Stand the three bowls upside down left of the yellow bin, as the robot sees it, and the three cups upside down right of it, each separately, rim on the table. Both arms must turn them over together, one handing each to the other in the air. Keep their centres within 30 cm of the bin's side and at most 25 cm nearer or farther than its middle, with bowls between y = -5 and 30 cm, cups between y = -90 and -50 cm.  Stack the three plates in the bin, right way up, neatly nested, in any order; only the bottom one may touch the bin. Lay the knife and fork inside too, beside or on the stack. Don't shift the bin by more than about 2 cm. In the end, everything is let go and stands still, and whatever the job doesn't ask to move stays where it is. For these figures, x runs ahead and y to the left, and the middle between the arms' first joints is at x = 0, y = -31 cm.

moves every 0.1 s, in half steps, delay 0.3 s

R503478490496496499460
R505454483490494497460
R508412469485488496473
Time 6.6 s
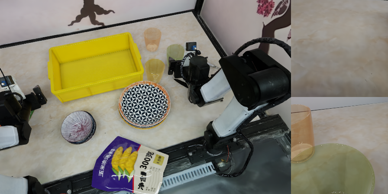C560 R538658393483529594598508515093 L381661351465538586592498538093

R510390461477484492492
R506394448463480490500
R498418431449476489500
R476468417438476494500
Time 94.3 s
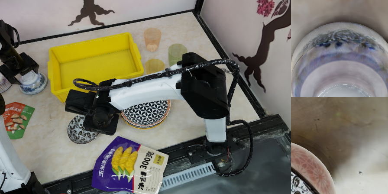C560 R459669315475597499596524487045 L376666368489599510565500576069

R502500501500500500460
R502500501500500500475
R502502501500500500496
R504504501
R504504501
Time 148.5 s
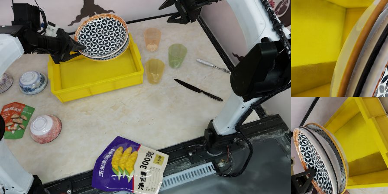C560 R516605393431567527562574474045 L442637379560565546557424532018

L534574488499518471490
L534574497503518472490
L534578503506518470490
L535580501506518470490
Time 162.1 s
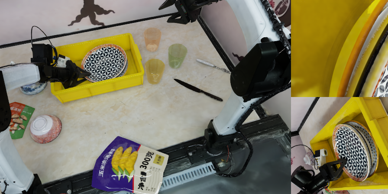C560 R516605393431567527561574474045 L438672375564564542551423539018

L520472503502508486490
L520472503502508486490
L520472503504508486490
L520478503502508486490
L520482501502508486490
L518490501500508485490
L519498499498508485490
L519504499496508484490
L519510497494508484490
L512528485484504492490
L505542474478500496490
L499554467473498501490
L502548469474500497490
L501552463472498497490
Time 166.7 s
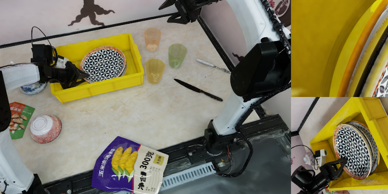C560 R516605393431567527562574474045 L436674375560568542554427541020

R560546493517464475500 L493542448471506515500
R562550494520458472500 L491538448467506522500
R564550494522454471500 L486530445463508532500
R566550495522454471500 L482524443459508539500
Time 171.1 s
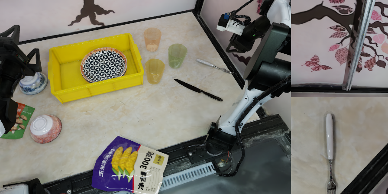C560 R584642392475591533549482585045 L412608364512493599494400493091

R497512487491500502500 L489544503486490505500
R497512487491502502500 L488544505486490505500
R497512487491502502500 L489544503486490507500
R497512487491502502500 L489546503486492507500
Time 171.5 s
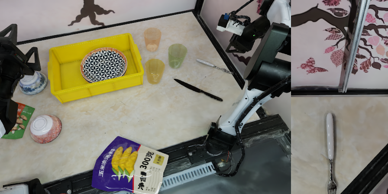C560 R584643392476591533549482585045 L411607364510490599493401491091

R497512487491500502500 L491546504484492506500
R497512487491500502500 L490546506484492506500
R497510487491500502500 L490546506484492506500
R497510489491500502500 L490546506484492506500
R497510489493500502500 L490546506484492506500
R497510489493500502500 L490546506484492506500
R496510491493500502500 L491546504486492507500
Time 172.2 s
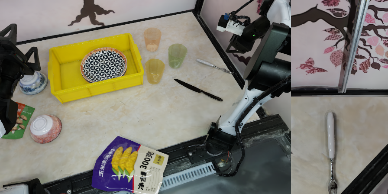C560 R584643392476591533549483585045 L411607363510490599493401491091

R496510491493500502500 L493542504486494505500
R496510491493500502500 L495534503489496503500
R498510491493500502500 L497522503491498502500
R496510491493500502500 L497520503493498502500
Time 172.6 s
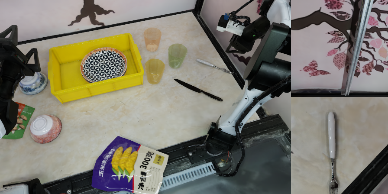C560 R584643392476591532549483585045 L410609363508492599495400493091

R498510491493500502500 L499518504493498502500
R498510491493500502500 L499518504493498502500
R498508493 L499518504494498500500
R498508493 L499516504
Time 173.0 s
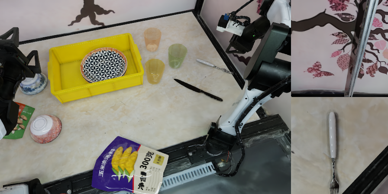C560 R583643391475592532549483585045 L410610363507494600495400494091

R500508494 L497516503
R499508496 L497516503
R499508496 L499516504
R494532500496500501508 L499516504
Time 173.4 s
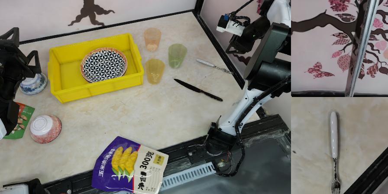C560 R583643391475592531549484586045 L410610363507494600495400495091

R490556506496498501508 L497516503
R485580510 L499516504
R482588520498498499500 L499516504
R483582526 L499516504
R484584531502498499500 L499516504
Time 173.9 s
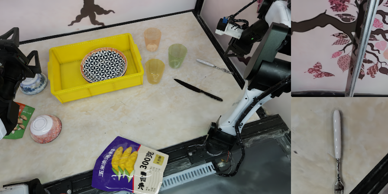C560 R583647390475592530549486586053 L410610363506494600495400495091

R486584531 L499516504
R488570528502498499500 L499516504
R489562526 L499514504
R491554525 L499512502
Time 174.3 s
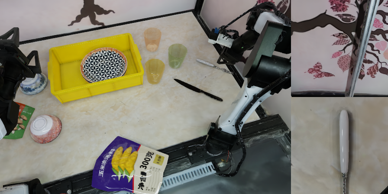C560 R580660392474592528547487587053 L410610363506494600495400495091

R492542516 L499510502
R489542511 L499510502
R489538511 L499510502
R489540510 L499508502
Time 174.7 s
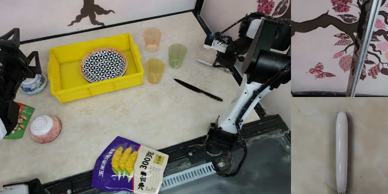C560 R579668395474592529546485587053 L410611363506495600495400496091

R490534506 L499508502
R493532504 L499508502
R491528504 L499508502
R489532503 L499508502
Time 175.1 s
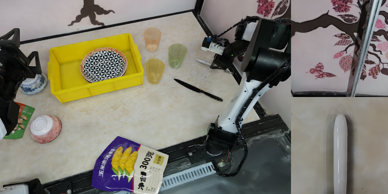C560 R578673396474592530546484587053 L410611363506496600495400496091

R489534501 L499506502
R489534501 L499504502
R491528502
R492522500
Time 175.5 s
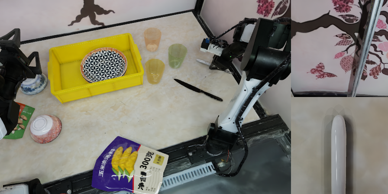C560 R577675397475592531546484587053 L410612364506496600495400496091

R492518500
R492518498
R493518496
R491518496
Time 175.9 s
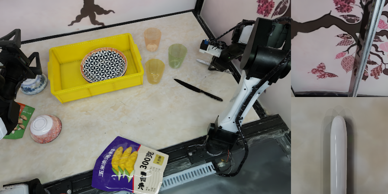C560 R577677397475592531546484587053 L410612364506497600495400497091

R491518496495500503500
R491518496495500503500
R491518496495500503500
R491518496495500503500
R491516496495500503500
R491514496
R493514494
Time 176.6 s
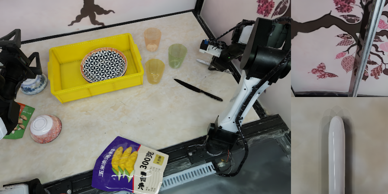C560 R577677398475592531546483587053 L410612364506497600495400497091

R493514494495500503460
R493514496495500503460
R493512496496500501466
R494508498498500501486
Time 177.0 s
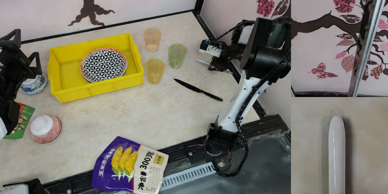C560 R577677398475592531547484587043 L410612364506497600496400497091

R495508497498500501490
R495508497496500501490
R495508497496500501490
R495508497
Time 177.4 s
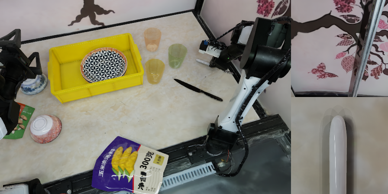C560 R577678398474592530547484587010 L410612364506497600496400497091

R495508497
R495508497
R497508497
R497508497
R497508495
R497508495
R497508495
R497508495
R497508495
R497484495
R497460495
R499418496
R504378501
R503344505507500498491
R496324499509500498491
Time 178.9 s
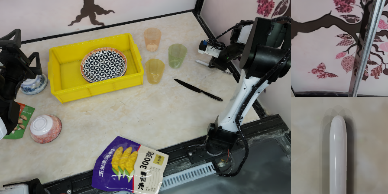C560 R575677396473593527546488588010 L410612364506497600496400497091

R464334488506500500491
R429354477
R407400469499498504491
R406432471
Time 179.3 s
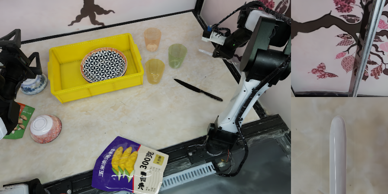C560 R576659399473592528546487588010 L410612364506497600496400497091

R416452480503504503491
R449462489506506502491
R449466489508506502491
R444466493510506503491
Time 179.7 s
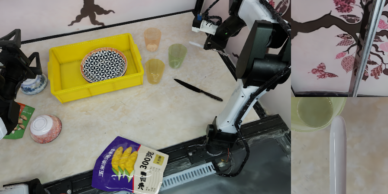C560 R560648396471593524543490590010 L410612364506497600496400497091

R425466493512504503491
R442462499514504502491
R446462502514506502491
R443462504514508502491
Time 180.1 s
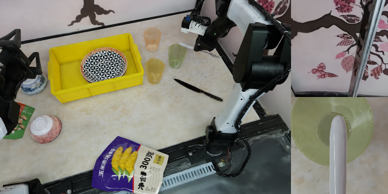C560 R549648394470593521543494590010 L410612364506497600496400497091

R427464501514506504491
R444464502515504504491
R447462505515506506491
R443462506515506506491
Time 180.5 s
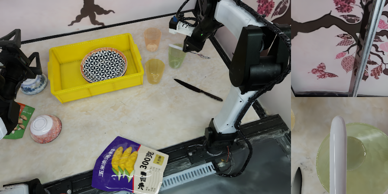C560 R538648392470593520542495591010 L410612364506497600496400497091

R424460505515504506491
R440460507515502506491
R441460511515504506491
R440462517514506508491
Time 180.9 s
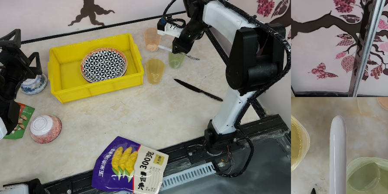C560 R527648390469593519542495591010 L410612364506497600496400497091

R423460519516506508491
R435462520516504508491
R434464522514506508491
R432464523514506508491
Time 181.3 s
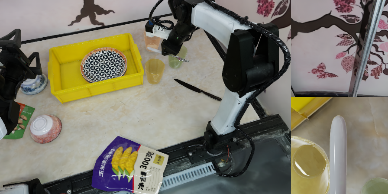C560 R516648388469593518541496591010 L410612364506497600496400497091

R415462523514504510491
R433462519514504510491
R434462522514504510491
R430460523514506510491
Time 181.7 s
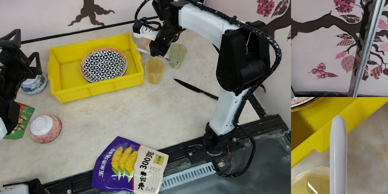C560 R505648386468593518540496592010 L410612364506497600496400497091

R412460520513504512491
R431462517513504512491
R433462518513504512491
R428460520513504512491
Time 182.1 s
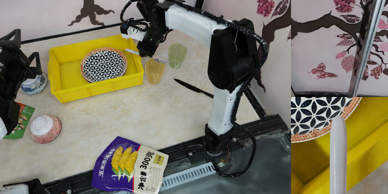C560 R494648386468593518539496592010 L410612364506497600496400497091

R409456522513504512491
R428460516511502511491
R432462513510504511491
R432462513510504511491
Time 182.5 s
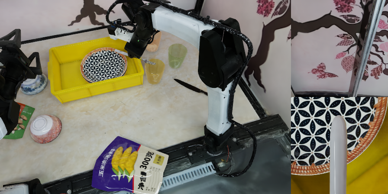C560 R482648385466592518539496592010 L410612364506497600496400497091

R416460513510504511491
R433462509510502511491
R434466507508502510491
R433468509508504510491
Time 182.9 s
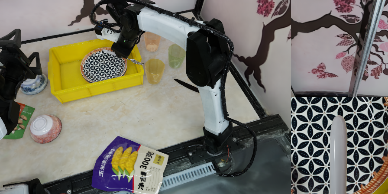C560 R471648385465592518538497592010 L410612364506497600496400497091

R416466513508502510491
R436468508508502510491
R455494507503502503491
R473516509501504498491
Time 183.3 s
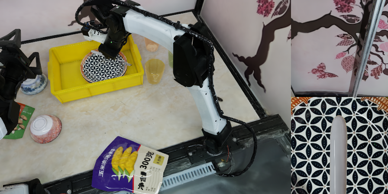C560 R459648384464591518538497593010 L410612364506497600496400497091

R473524518501504498491
R480528513501504498491
R487516511502502501491
R490498516505502503491
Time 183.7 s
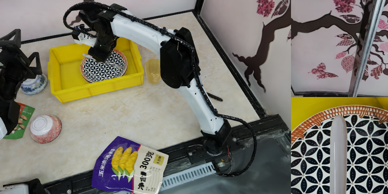C560 R451654383466593515537498593010 L410612364506497600496400497091

R489486518507502506491
R489488518508502508491
R489488520508500508491
R489488520510500511491
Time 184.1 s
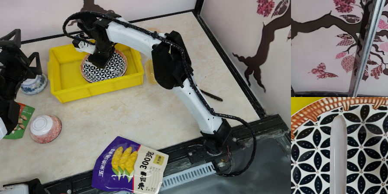C560 R451662382471595512538500593010 L410612364506497600496400497091

R489488520510500511491
R489492518510500511491
R490490516510500511491
R490482516510500511491
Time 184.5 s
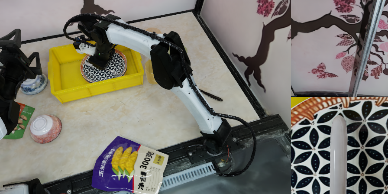C560 R450665382471595512538500592010 L410612364506497600496400497091

R490482516508500508491
R490482516508500508491
R490482516508500508491
R490482516508500508491
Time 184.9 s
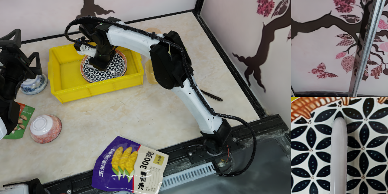C560 R450666382471595512538500592010 L410612364506497600496400497091

R490482516508500508491
R490482516508500508491
R490482516508500508491
R490482516508500508516
R490482516508500508516
R492480516508500508513
R494476513507500506500
R497452510506500508500
R500428506508500508500
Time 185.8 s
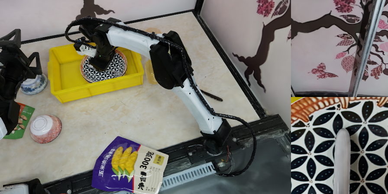C560 R450667383469594513538499592024 L410612364506497600496400497091

R509386504511500513500
R518346503514500518500
R515352504514500518521
R541368501514502518521
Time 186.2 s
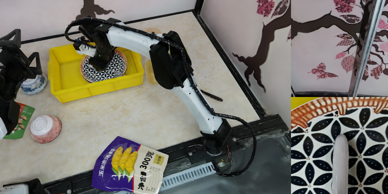C560 R449666383469594514538499592024 L410612364506497600496400497091

R564402492509502513511
R588430486506502508500
R562440500506502508500
R556446500508500510500
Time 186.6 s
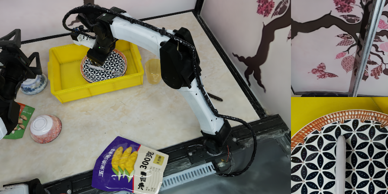C560 R452652382464591518539497592044 L410612364506497600496400497091

R559456495508498510500
R581466484504498507500
R558456491506498510500
R558450499507500512500
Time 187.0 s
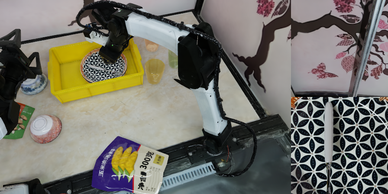C560 R464649380465592519542497591044 L410612364506497600496400497091

R563456496508498510500
R581468484504498507500
R561466489504498507500
R560464491506498508500
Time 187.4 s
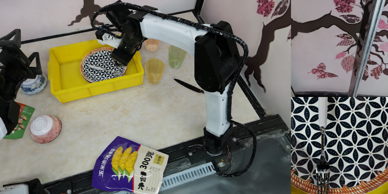C560 R475648378465592519543497590044 L410612364506497600496400497091

R563466490506498508500
R582474480503498505500
R562470485503496505500
R563470488505496505500
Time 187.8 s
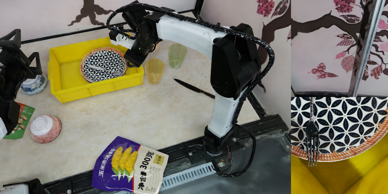C560 R487648376466592520544497590044 L410612364506497600496400497091

R569476481503496505500
R584484472
R565478480
R563478479501496502500
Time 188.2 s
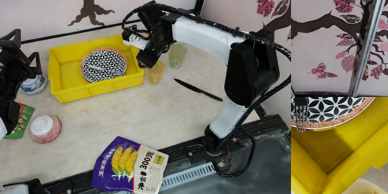C560 R498647374466592521546496589044 L410612364506497600496400497091

R569484475
R583488468496496501500
R569486473
R565484472
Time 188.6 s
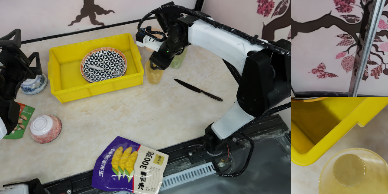C560 R510646372466591523547496588044 L410612364506497600496400497091

R568488468498494501500
R581492461496494501500
R564490467
R561490464498492501500
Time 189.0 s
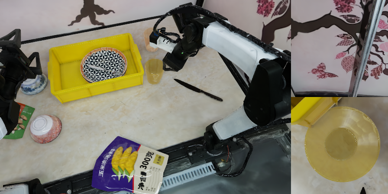C560 R522646371467592523549496587044 L410612364506497600496400497091

R564492463498492501500
R577492460496494501500
R561490466496494501500
R555492463495490503500
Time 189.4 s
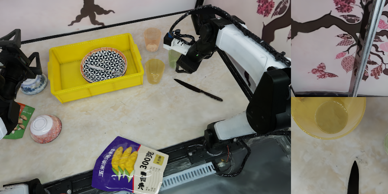C560 R534646368469592523550495586044 L410612364506497600496400497091

R560494460495490503500
R573494457495492503500
R554492460497492503500
R546492460497490505500
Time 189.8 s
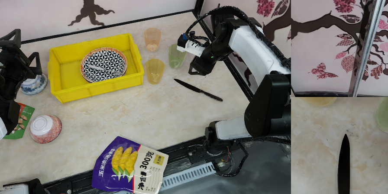C560 R546646366471593523552495585044 L410612364506497600496400497091

R543492462497490505500
R547490463497492505500
R540490465495492505500
R520490472497490505500
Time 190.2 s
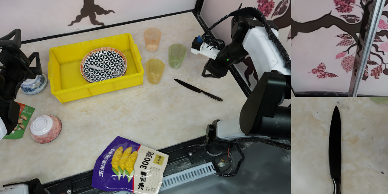C560 R558646364472593523553495585044 L410612364506497600496400497091

R514488477496490507500
R513486483498492508500
R513484483498494508500
R508484486498494506500
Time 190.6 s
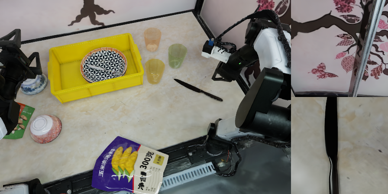C560 R566647360473594522553495585044 L410612364506497600496400497091

R506482487498496506500
R507482487498496508500
R509484488498498508500
R506484487498498508500
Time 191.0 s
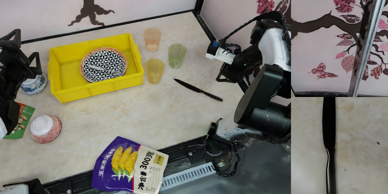C560 R570647360473594522552495585044 L410612364506497600496400497091

R497482489498496508500
R490482489498496508500
R490482491498498508500
R490484491498498508500
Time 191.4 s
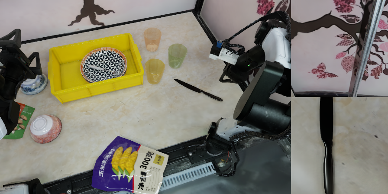C560 R572647359473594522552495585044 L410612364506497600496400497091

R490484491498498508500
R490484491498498508500
R490484491498498508500
R490484491498498508500
R490486491498500506500
R492490492
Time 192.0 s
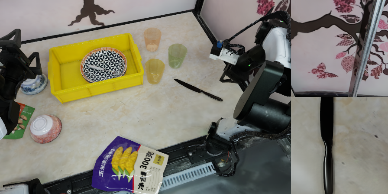C560 R572647359473594521551495586044 L410612364506497600496400497091

R493494494
R497496497
R499496498
R499496498
